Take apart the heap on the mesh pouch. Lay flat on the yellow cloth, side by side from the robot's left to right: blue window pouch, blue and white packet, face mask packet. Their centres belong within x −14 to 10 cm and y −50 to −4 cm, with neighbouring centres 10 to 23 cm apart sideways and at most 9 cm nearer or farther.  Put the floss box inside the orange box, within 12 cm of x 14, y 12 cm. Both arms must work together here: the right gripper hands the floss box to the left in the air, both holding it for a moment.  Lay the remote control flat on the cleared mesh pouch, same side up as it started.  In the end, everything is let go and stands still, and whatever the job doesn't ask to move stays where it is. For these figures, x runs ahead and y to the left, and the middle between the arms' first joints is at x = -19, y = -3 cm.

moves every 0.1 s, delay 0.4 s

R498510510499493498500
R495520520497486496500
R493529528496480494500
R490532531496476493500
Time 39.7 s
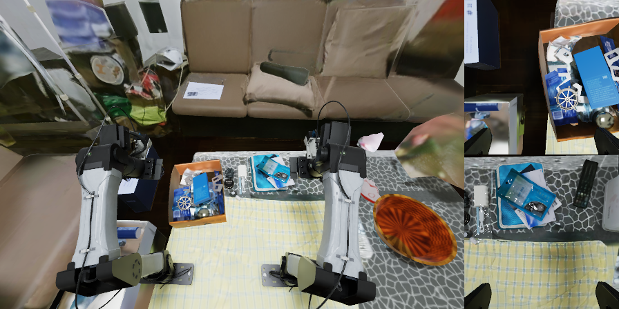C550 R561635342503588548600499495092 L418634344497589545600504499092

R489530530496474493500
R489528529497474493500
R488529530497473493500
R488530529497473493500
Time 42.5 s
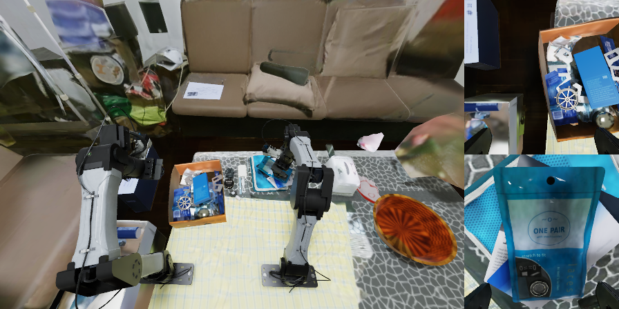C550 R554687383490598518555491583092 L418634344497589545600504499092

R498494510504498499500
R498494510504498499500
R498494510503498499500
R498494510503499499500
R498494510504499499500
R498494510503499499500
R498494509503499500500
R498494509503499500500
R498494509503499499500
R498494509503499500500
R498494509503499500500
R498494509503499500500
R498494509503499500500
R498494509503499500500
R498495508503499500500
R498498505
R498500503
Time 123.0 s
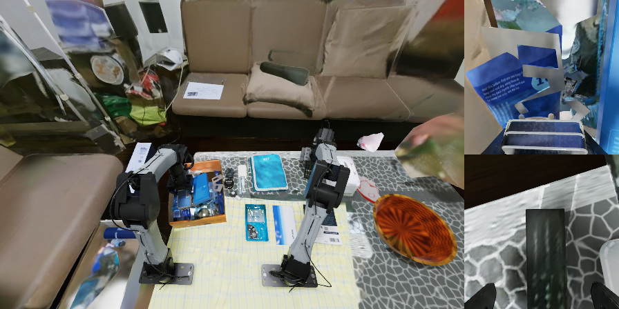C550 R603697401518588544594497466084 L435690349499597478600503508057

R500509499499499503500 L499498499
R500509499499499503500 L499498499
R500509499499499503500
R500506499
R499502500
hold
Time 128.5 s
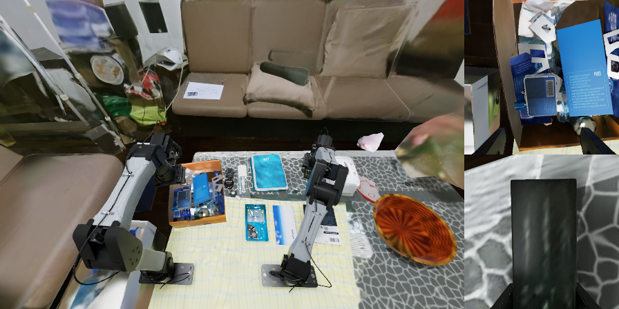C550 R603710399513592537594500467048 L435659347501598520600497508067

R450449508510492497490
R449452506509492498490
R452454505509493498490
R454455504509494498490
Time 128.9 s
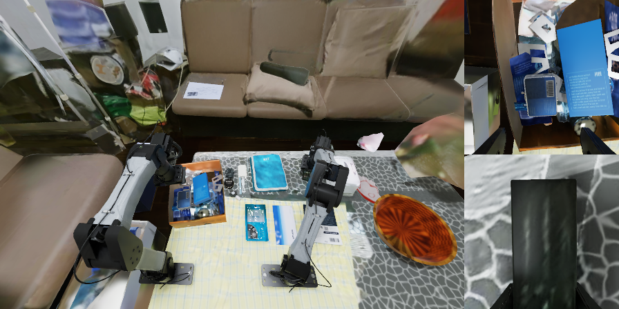C550 R598708395512592537595500469048 L435660348501598519600497508067

R454454504510495499490
R453454504510495499490
R454455504510495499490
R453456504510495499490
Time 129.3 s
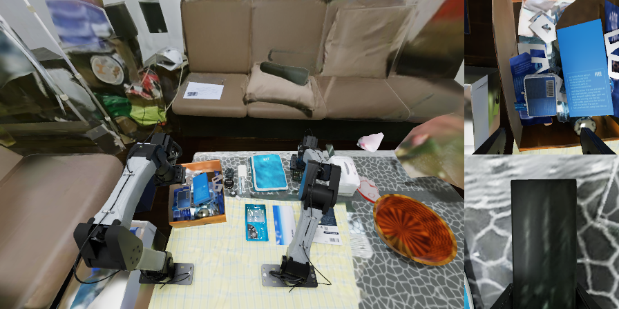C550 R582707395508592538598500480048 L435660348501598519600497508067

R452458502509495500490
R454458502509496500490
R454459502509495500490
R456461502510496500490
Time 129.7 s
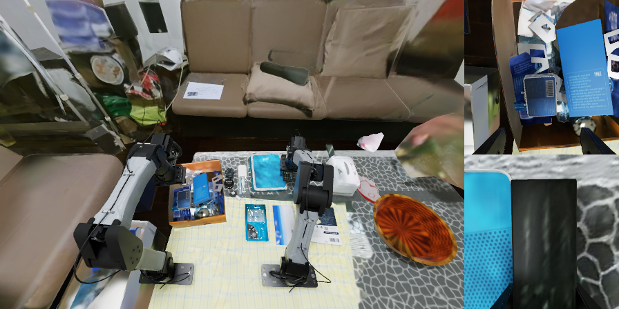C550 R568706394504592539599501488048 L435660348502598519600497508067

R460463502510496500490
R473462504509498500490
R483468504507500500490
R488474503505502500490
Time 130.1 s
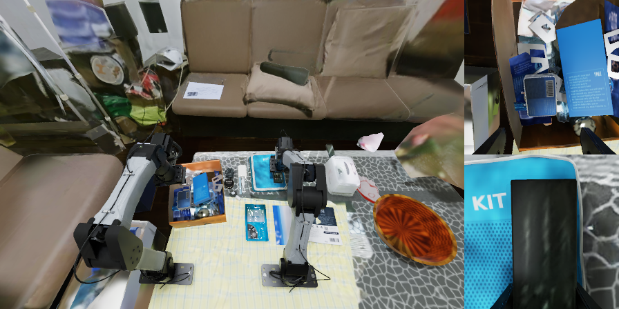C550 R554705392501592538600501496048 L435660348502598519600497508067

R488477503504502500490
R489481503503502500490
R490484502
R491487502502501501490
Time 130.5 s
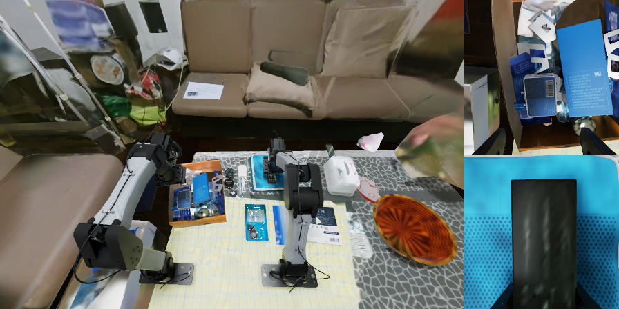C550 R547706392499592539600501501048 L435660348502598519600497508067

R491490502
R491492501501501500490
R491495501500501500490
R491497500
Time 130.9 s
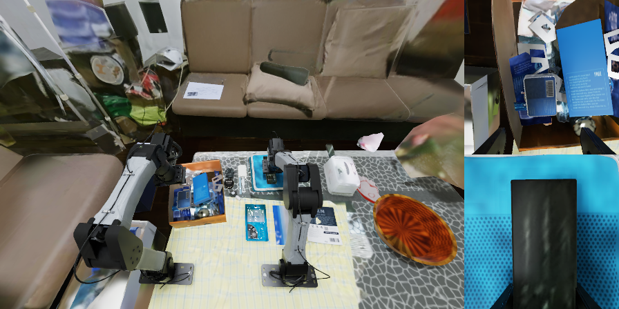C550 R546706392500592538600500500048 L435660348502598519600497508067

R491496501
R491496500
R491496501
R491496500
R491496500
R492496500
R492495500
R492496500
R491495500
R492495500
R492495500
R491495500
R491496500
R491496500
R492496500
R492495500
R491495500
R492495500
R491495500
R492495500
R492495500
R492495500
R492495500
R492495500
R492495501
R493495501
R494496501500499501530
R495495501500498501530
R495494503501498501520
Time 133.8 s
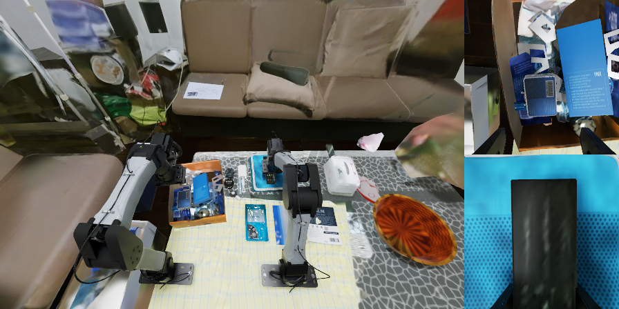C550 R546706392501592538600499498048 L435660348502598519600497508067

R497491505
R497491505
R497491505
R497474506506499502500
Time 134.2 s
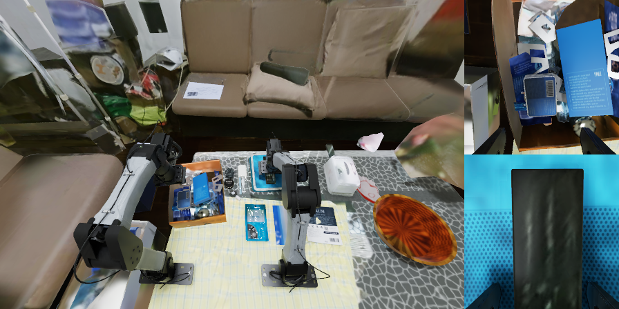C550 R545707390502593536600499498076 L435660348502598519600497508067

R496457508510499502500
R497440509514499502500
R497424512518499502500
R497415513521499502500
R497417511521499502500
R497437509516499502500
R498454507512499502500
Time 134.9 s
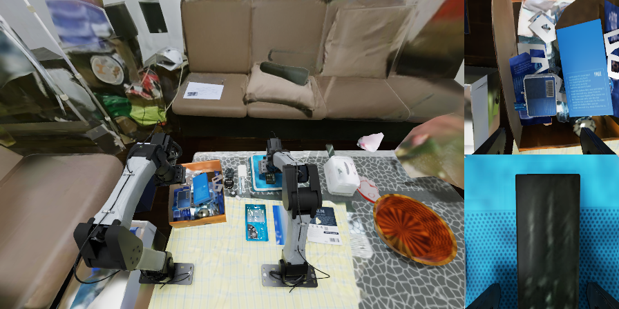C550 R545703391502592539600499498076 L435660348502598519600497508067

R498466506509499502500
R498469506508499501500
R498469506508499501500
R499469506508499501500
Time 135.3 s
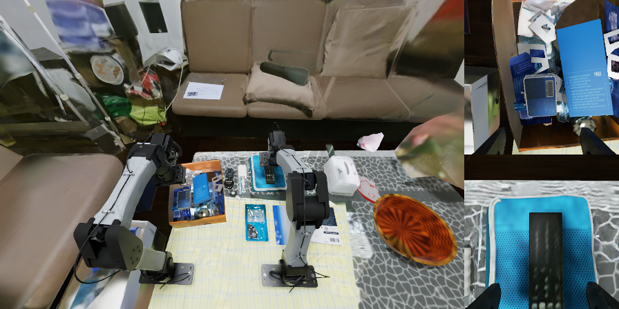C550 R545688393501586551600500498076 L435660348502598519600497508067

R499469506508499501500
R499469506508499501500
R499469506508499501500
R499469506508499501500
R499470506508499501500
R499476505506499501500
R499487503503500501500
R500496501
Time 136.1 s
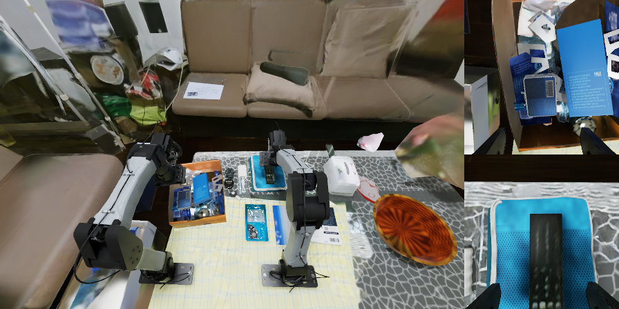C550 R544687393501586551600500498076 L435660348502598519600497508067

hold
hold
hold
hold
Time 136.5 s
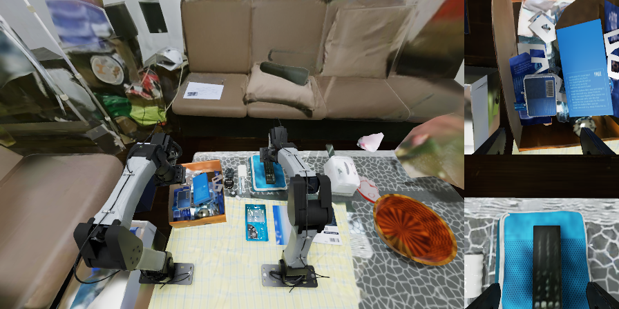C550 R544680395500583556600501499076 L435660348502598519600497508067

hold
hold
hold
hold
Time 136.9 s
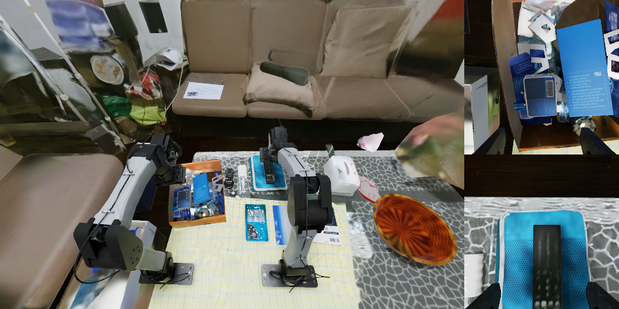C550 R544680395500583556600501499076 L435660348502598519600497508067

hold
hold
hold
hold
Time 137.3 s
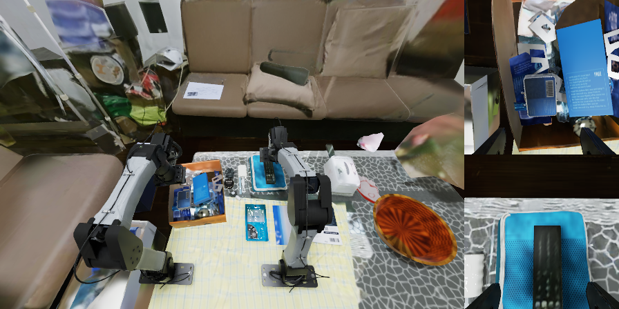C550 R544680395500583556600501499076 L435660348502598519600497508067

hold
hold
hold
hold
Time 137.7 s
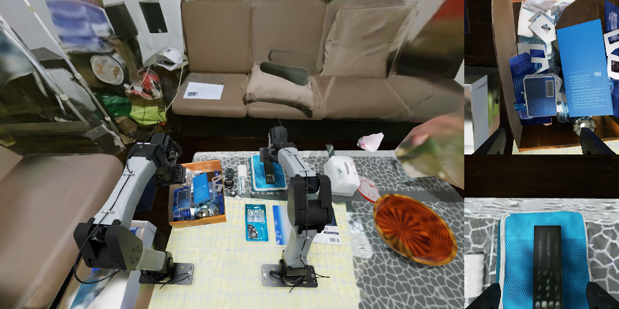C550 R544680395500583556600501499076 L435660348502598519600497508067

done
